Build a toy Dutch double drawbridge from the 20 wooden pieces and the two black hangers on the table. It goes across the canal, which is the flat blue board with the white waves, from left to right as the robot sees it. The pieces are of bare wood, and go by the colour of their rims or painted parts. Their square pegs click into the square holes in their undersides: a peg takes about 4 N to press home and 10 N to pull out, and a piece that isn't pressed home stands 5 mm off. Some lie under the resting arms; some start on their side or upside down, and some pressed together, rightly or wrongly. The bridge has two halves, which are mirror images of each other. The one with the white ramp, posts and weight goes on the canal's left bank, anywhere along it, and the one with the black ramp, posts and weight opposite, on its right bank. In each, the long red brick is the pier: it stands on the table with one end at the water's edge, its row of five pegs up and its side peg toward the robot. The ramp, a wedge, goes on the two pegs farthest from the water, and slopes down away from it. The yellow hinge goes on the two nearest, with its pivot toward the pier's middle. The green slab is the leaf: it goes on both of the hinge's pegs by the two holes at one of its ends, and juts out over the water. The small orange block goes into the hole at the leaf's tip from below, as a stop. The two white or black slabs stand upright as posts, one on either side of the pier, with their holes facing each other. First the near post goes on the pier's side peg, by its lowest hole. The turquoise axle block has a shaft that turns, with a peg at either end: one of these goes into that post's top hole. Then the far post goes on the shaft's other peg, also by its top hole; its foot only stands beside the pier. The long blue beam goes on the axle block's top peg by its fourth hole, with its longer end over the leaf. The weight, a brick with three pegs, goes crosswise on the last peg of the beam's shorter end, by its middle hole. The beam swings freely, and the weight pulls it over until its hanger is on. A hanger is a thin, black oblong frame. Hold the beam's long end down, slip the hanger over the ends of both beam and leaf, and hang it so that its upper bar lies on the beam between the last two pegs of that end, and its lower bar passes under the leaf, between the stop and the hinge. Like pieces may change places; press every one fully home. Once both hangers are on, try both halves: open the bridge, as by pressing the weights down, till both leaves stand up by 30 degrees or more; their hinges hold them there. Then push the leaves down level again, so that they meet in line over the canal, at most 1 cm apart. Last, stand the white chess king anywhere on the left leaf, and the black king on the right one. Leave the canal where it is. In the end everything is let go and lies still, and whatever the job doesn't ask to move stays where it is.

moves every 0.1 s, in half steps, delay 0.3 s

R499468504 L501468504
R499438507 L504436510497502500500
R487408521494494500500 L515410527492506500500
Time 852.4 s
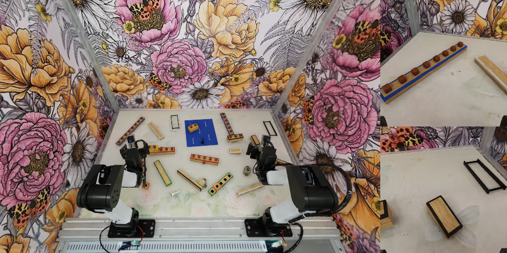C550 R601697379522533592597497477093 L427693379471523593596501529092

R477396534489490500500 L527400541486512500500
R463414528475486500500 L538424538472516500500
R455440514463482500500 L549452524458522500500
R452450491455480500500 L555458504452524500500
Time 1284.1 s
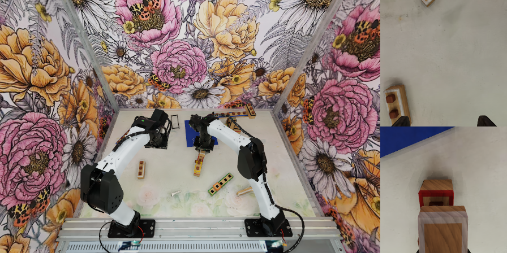C550 R521703369499600498597501475031 L464678366497595533600505495055

R496494504
R499496504
R500498503
hold
hold
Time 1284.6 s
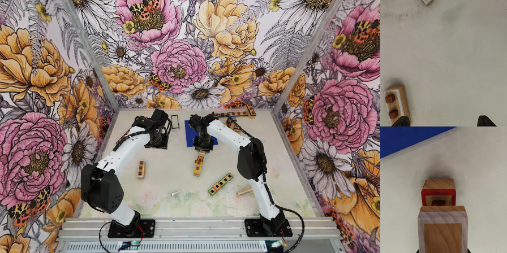C550 R521702369499600499597501475031 L464678366497595532600505495055

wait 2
R499502501
R496506501499500501490
R493508501
R493510501497498503490
R493508501
R493504501
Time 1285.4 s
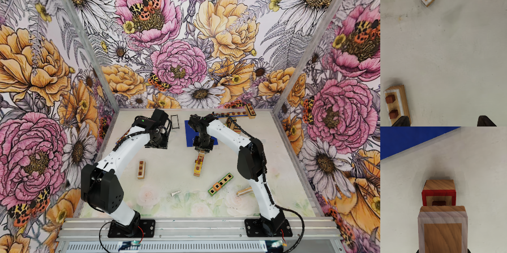C550 R521703369499600499597501474031 L464678366498594533600504495055

R493500501
R493500501
R493500501
R494500500
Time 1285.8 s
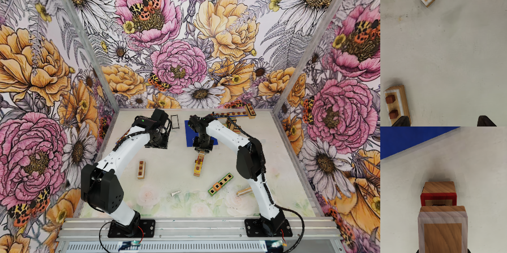C550 R521704369500600499597500474031 L464678366498594533600504495055

R494500500
R494500500
R494500500
R494500500
R494500500
R497500500
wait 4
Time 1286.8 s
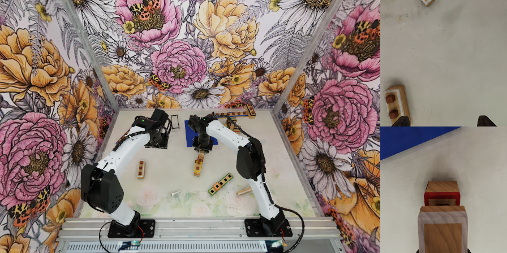C550 R520704369498600499597501474031 L464678366498595533600504495055

R500500500500500500490
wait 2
R500504500
R500506500499502499490
R501508499
R501512499
R501510499497502497490
R501512499
R501510499
R503508497
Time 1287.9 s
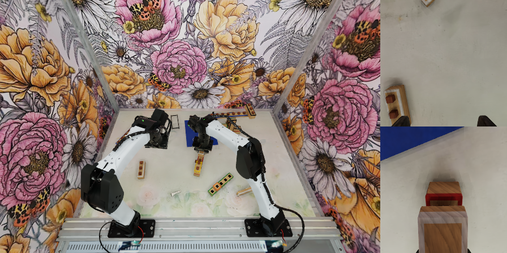C550 R520705369498600498597501475031 L464678366498595533600504495055

R503506497
R503506497
R503508497
R503506497
R503508497
R503508497
R503506497
R503508497
R503506497
R503508497
R503508497
R503508497
R503506497
R503508497
R503506497
R503506497
R503506497
R503506497
R503506497
R503506497
R503506497
R503506497
R503506497
R504504493496496499490
R506502489496490499490
R506504489494490497490
R506506486493492499490
R506506486493500499490
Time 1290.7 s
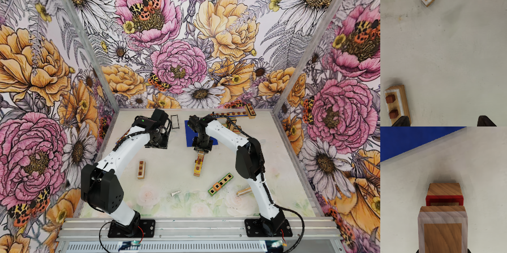C550 R520705370499600498597501475031 L464678366498595533600504495055

R506506486493508499490
R506506486493504499490
R506506486494500497490
R506504489
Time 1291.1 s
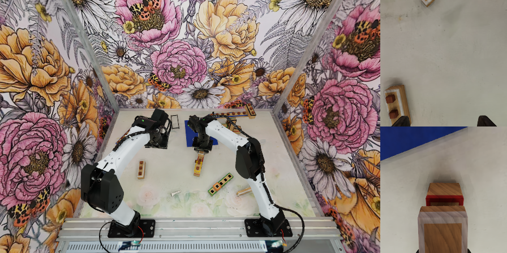C550 R520705370499600498597501476031 L464678366498595533600504495055

R506498489
R506496489
R506496489
R506496489
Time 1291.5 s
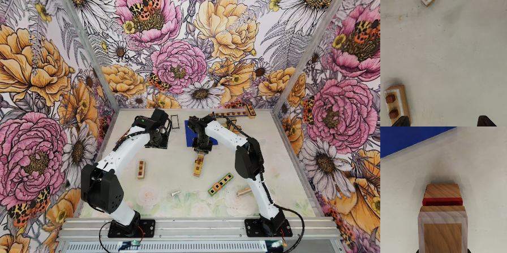C550 R520706369499600496597500475031 L464678366498595533600504495055

R506496489
R506496489
R506496489
R506496489
R506494489
R506494489
R503500494
R500504500499500499490
R503524494494500494490
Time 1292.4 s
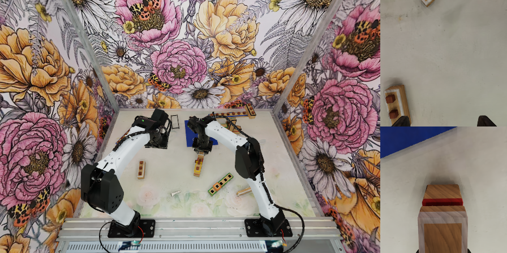C550 R520707369499600497597500475031 L464678366498595533600504495055

R509544489489500491490
R513560482486500489490
R516576476480500486490
R518582473476500479490
R521588470475500472490
R523590469480500477490
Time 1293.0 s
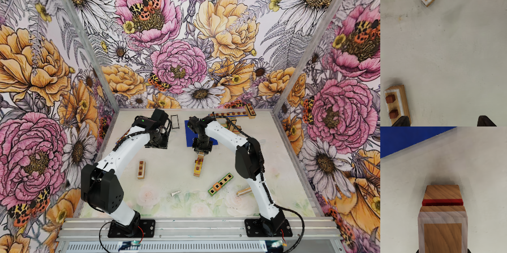C550 R520707369499600497597500475031 L464678366498595533600504495055

R523590469487500484490
R523584472484502493490
R523580472477502500490
R520578472469502491490
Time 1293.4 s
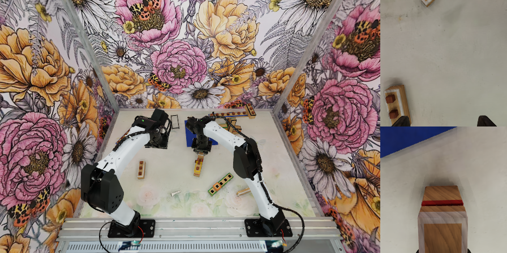C550 R520708369502600498597498475031 L464678366498595533600504495055

R517576475463502486490
R518580470466500483490
R518582468475500483490
R513560476484500490490
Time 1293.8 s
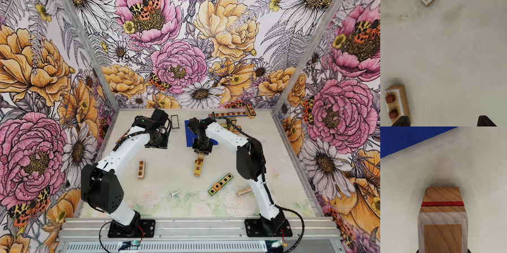C550 R520708369500600498597499475031 L464678366498595533600504495055

R506532489492500497490
R504514496496500499490
R501496501499500501490
hold
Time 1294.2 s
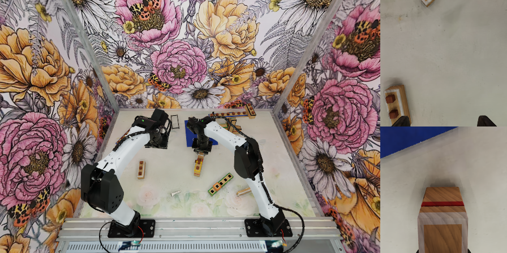C550 R520708369501600497597498475031 L464678366498595533600504495055

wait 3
R500498500499500501525
R499498499499500501525
R497498500499500501522
R496498507
R494498511506500503500
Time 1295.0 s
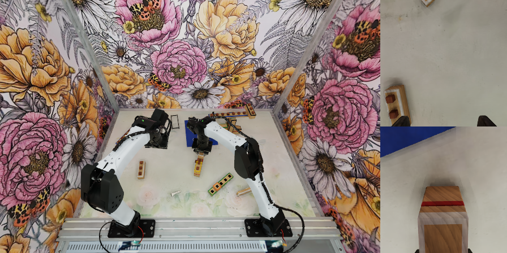C550 R520708368500600494597498475054 L464678366498595533600504495055

R494498514507500501500
R491470514508500500500 L497506523501490499500
R491440514511500497500 L494510548503480500500
R486428491524500482500 L488522590507464501500
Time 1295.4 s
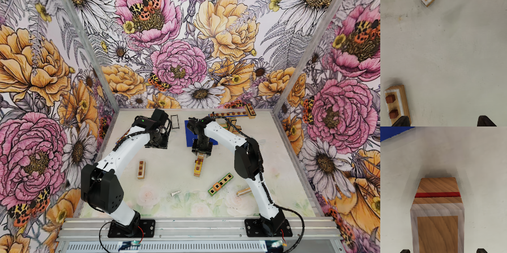C550 R520708367501600493597498475055 L464678366498595533600504495055

R482436465535502465500 L478532620511450503500
R480448429552502451500 L464544643518438504500
R479434419572504448500 L454550650521432504500
R487416428595504459500 L447556646527430504500
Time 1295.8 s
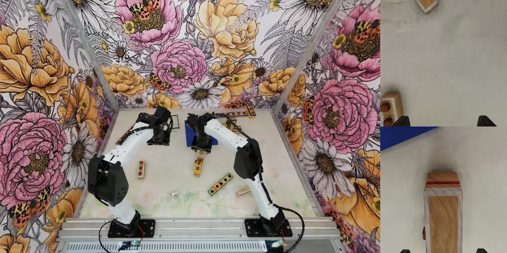C550 R519701365507600498597493476055 L465682376494595531600504505055

R489400449612504473500 L443562641527430504500
R487400462622502492500 L440564624527436504500
R475404472626498507500 L440562610525442506500
R468438473622492523500 L446558582521456504500
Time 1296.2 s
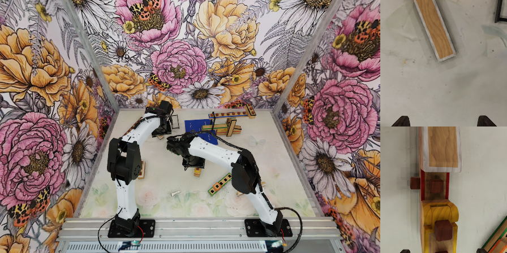C550 R515697343534590527594471480055 L460693398482592534593505535055

R459466473616486537500 L450552563518468504500
R467524498588492537500 L462530541514478506500
R466566523562498540500 L473508527513486504500
R473568555542502537500 L482494518510490504500
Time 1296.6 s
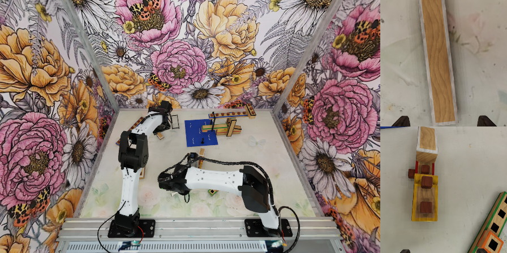C550 R514693331532565569595477478055 L454705411474590535583503555055

R481566572532502530500 L484490516510492504500
R480534562525502526500 L483492511507492504500
R472502545524500521500 L484492510506494506500
R466484528523498517500 L483494508506494506500
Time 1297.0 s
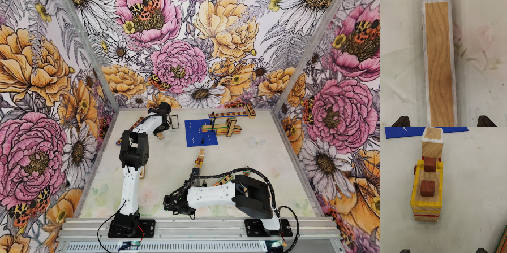C550 R515707332526555579597489476055 L453707414473589537582501558055

R473482521520498511500 L483494508506494506500
R480482520520498509500 L483496506504494504500
R482482518518498507500 L483496506504494504500
R483482520518498507500 L483496506504494504500
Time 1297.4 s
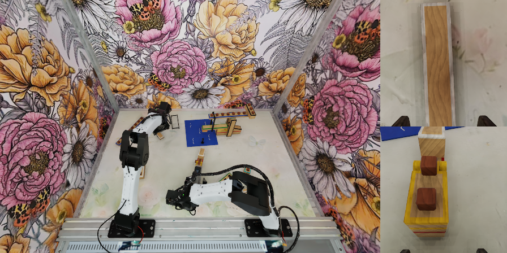C550 R514709335524555580597495475055 L453707414473589537581501558055

R484482518517500506500 L483496506504494504500
R486482517517500506500 L483496506504494504500
R486482517517500506500 L483496506503494506500
R486482517517500506500 L487498504501496504500
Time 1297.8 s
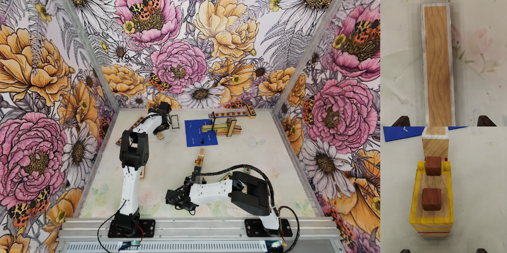C550 R514709336523555581597496476055 L453707414473589537581500558055

R486482517517500506500 L493498501
R486482517517500506500
R486482517517500506500
R487484516517500506500
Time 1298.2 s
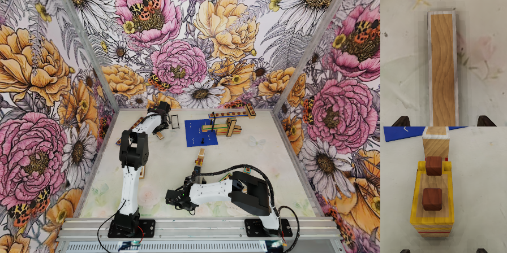C550 R514709336523555581597496476055 L451706415471588538580501560055

R489486511513500504500
R490488507510500504500
R491490506507500504500
R493492504504500504500
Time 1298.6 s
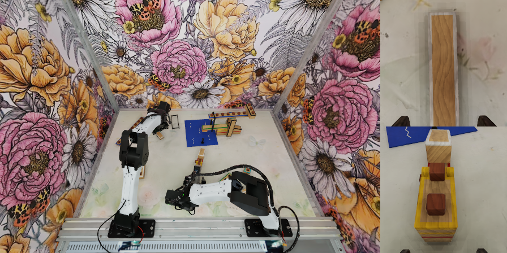C550 R513708337522551583597498476055 L451706415470588538580501560055

R493492504
R493494504
R493492504
R493492504
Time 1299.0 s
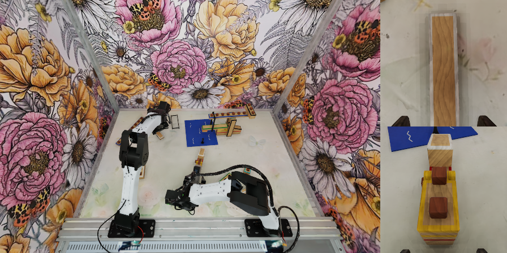C550 R513708337522550584597498476055 L451706415470587538580501560055

R494492503
R494492503
R494492503
R493492504
R494492503
R499504521 L493516510500498500500
R501512535 L486526520503496500500
R504516541 L483534523
R510520541 L483534523
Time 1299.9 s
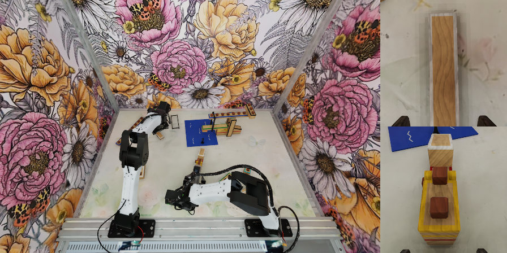C550 R512708337521550584597499476055 L451707415470587538580501560055

R507518533 L487524524
R504516527 L493514524
R506516523 L496510521506502500500
R504512518 L499504518
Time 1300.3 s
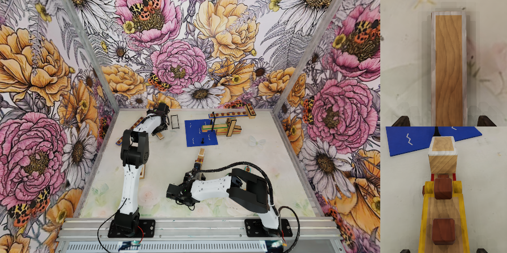C550 R513710343521550584597501475055 L448713417469588536578503562055

R506512517 L497506517
R508512517 L496508516
R510514518 L494512517
R510514518 L496512516
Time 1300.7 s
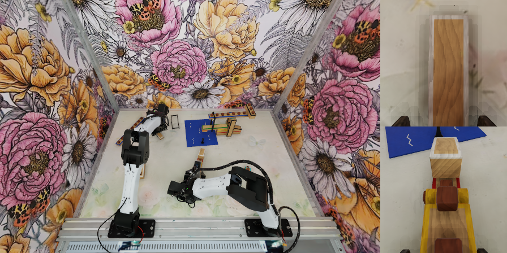C550 R513711346520549585597501476055 L447715418469588536578502563055

R507512513 L497506514
R506508509 L500502511
R506508503 L500500508
R507506504 L500500508
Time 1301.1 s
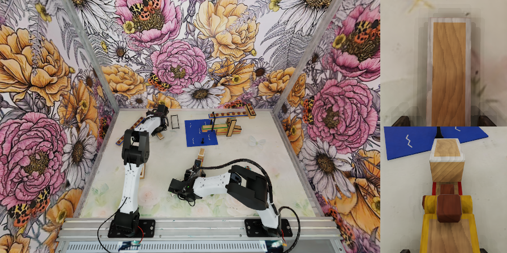C550 R513712348521549585597501476055 L446717419468588537578502563055

R508506503 L501500507
R508506503 L500500508
R508506503 L500500508
R508506503 L501500507
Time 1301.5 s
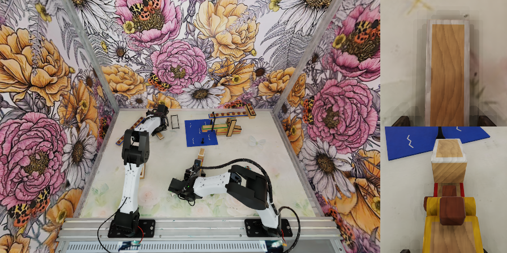C550 R513713348520549585597501477055 L446717420468587537578502563055

R508506503 L500500506
R507506501 L500502506
R506504503 L500500506
R506504503 L500502506
R506504503 L500502506
R506504503 L500502506
R506504503 L500500506
R504502501 L500502506
L500502506
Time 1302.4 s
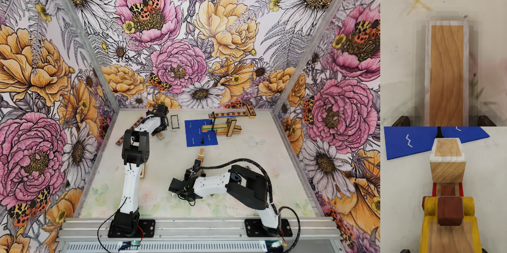C550 R514713348520549585597500476055 L446717420468587537578501563055

L500500506
L500500506
L500502506
L500502506
L500502506
L500500506
L500502506
L500502506
L501502504
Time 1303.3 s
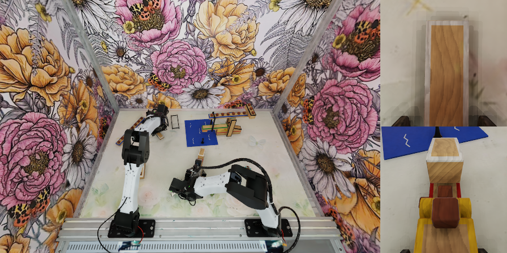C550 R514713349521549585597500476055 L446717420468587537578501563055

R500500500499500499460 L500502503501502499460
R500500500499500499460 L500502503501502499460
R500500500499500499465 L500502503501502499464
R500500500499500499470 L501502501500502500470
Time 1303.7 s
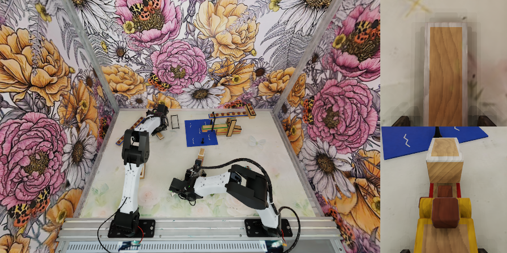C550 R514713349521549585597500476036 L446717420468587537578501563037

R500500500499500499470 L501502501500502500470
R500502500499500499470 L501502501500502500470
R500502500
R499502499
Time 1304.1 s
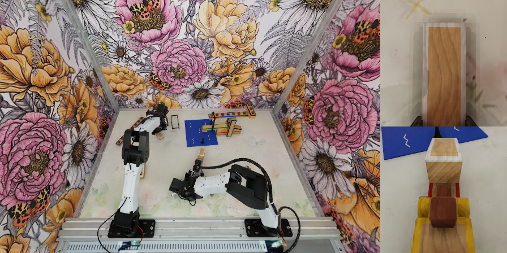C550 R514713349521549585597500476032 L446717420468587538578501563031

R499500499
hold
R497500500
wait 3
R497480500500500500490 L501484499
R497460503 L503466500
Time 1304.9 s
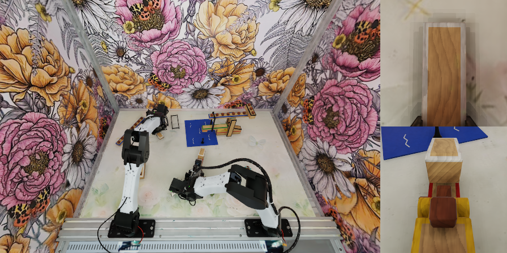C550 R514713349521549585597500476032 L446717421469587538578501562031

R486420494504500507490 L518440484496498487490
R472382489508500514490 L535418468494496475490
R453350467513500530490 L562410429486492455490
R441334446517502542490 L585398398480486438490
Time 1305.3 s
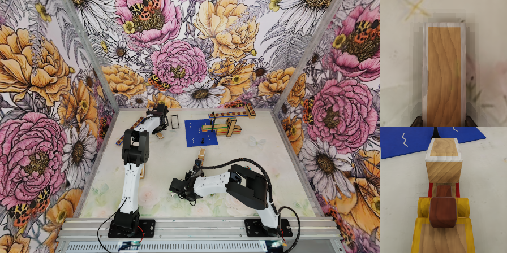C550 R515712348523549584597496476032 L446714421469587538578501562031

R445348433517502542490 L601378377478480426490
R461368435515504538490 L608376362473476422490
R477396458514506528490 L612388349465474422490
R482410476514506523490 L612402341458472424490
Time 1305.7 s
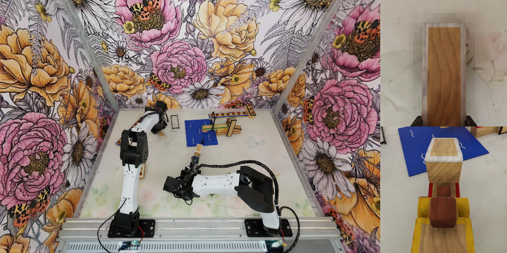C550 R505694342514549586597511477032 L454706412487595529574489566031

R490426490511506517490 L605406336451470428490
R499444496511504511490 L601400332448470431490
R503460497510502507490 L595390332446470432490
R503466497510500504490 L591382331442468433490
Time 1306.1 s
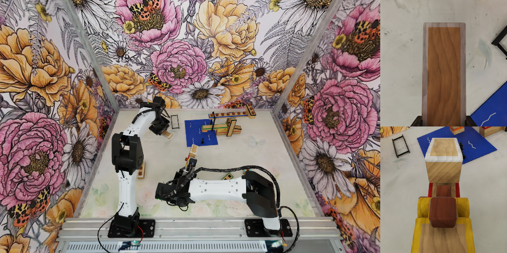C550 R500685337511549586594522476032 L468692394517597516560477577031

R501466499511500506490 L585380333439468436490
R501466499511500506490 L582382336438470440490
R501466499510500504490 L575394349439474448490
R500468497510500504490 L567402363442476453490
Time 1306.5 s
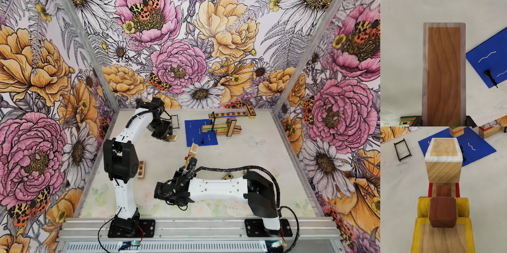C550 R500684337511549586594523475032 L479679374543590501542479589031

R500470497508500506490 L565426390453482465490
R500470497508500506490 L564448411463486472490
R500470497508500506490 L550462434472492480490
R500470497508500506490 L531466455480492483490
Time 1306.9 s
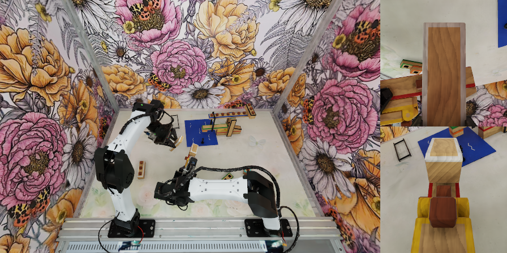C550 R501684337512549586594522475032 L488668358560579489529491595031

R500470497508500506490 L518466470486494486490
R500470497508500506490 L511468472490494487490
R499470496508500506490 L510468470490496487490
R497470497508498506490 L510468470490496487490
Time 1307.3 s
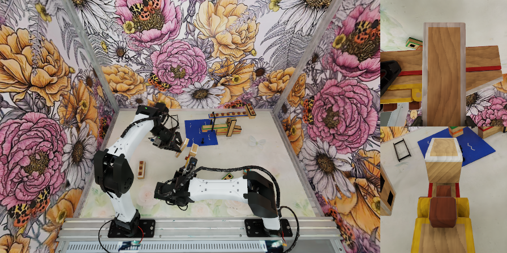C550 R501684337512549586594523474032 L494668353563576484528498596031

R499470499508498506490 L510468470492498489490
R499472499508498506490 L510468470492498489490
R499472499508500506490 L510468470492498489490
R499472499508500506490 L509468472492498489490
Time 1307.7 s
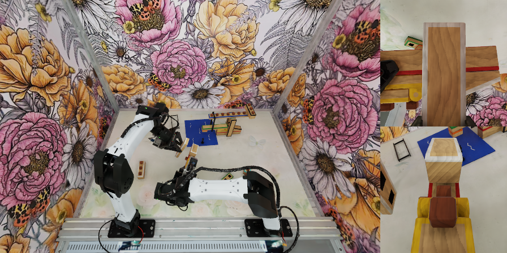C550 R501684336512549586594523474032 L494668353564575484527498596031

R499472499508500506490 L509468472492498489490
R499472499507498504490 L509468472492498489490
R499472499507498504490 L510468470492498489490
R499472499507498504490 L510468470492498489490
R499472499507498504490 L506472472490498490490
R499472499507498504490 L506476475490498493490
R499472499507498504490 L506478475490498493490
R499472499507498504490 L506478475490498493490
R499472499507498504490 L504478476490498493490
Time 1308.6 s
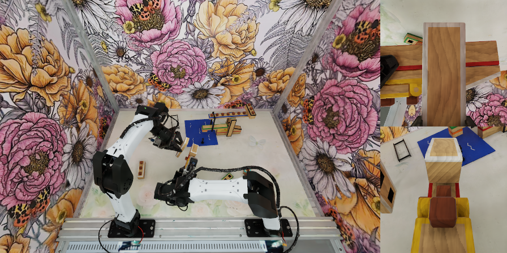C550 R501684336512549586594523474032 L494666353565574484527497596031

R499472499507500504490 L506478475490498493490
R500474500506500506490 L506478475490498493490
R500480503504500504490 L506478475490498493490
R500484503 L504478476490498493490
R500486503 L504478476490498493490
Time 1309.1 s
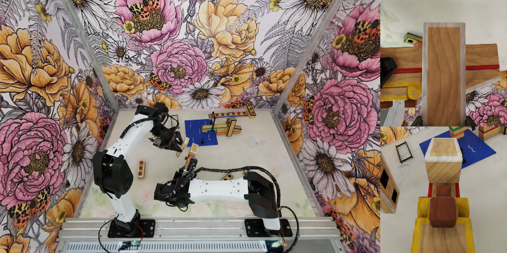C550 R501683336511547587594524475032 L494666353565574484526497596031

R500488503 L503482477493498493490
R499488501 L503484480494500494490
R500488503 L501486482494500494490
R499488501 L503486483493500496490
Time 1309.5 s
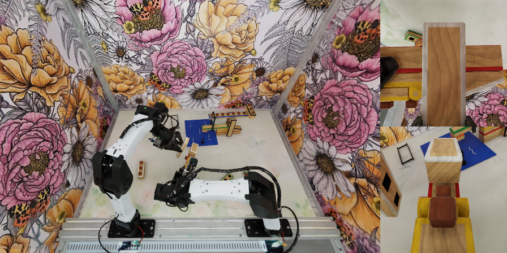C550 R501682336511547588594524475032 L494665352566573484526498597031

R499488501 L503488483494500497490
R500488503 L503488483494500497490
R500488503 L503488486496500496490
R499488501 L503488486496498496490
R493490507503500506490 L501492490497500497490
R487492510506498506490 L501496496
R483494514506498506490 L500500500500500500490
R482496516506498506490 L501502501
R483498517506498506490
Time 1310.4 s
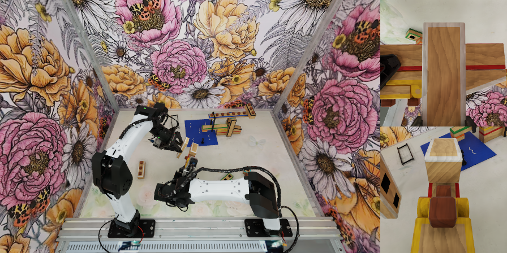C550 R500682336510546588594525476032 L494665352566573483526499597031

R483498517507498507490
R483498517506498506490
R490502516504500504490
R497502514
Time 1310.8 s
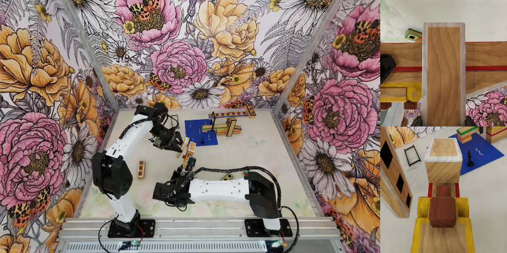C550 R497681337507544589594528479032 L494665352566573484526498597031

R501504513
R503506511
R503506511
R504506513
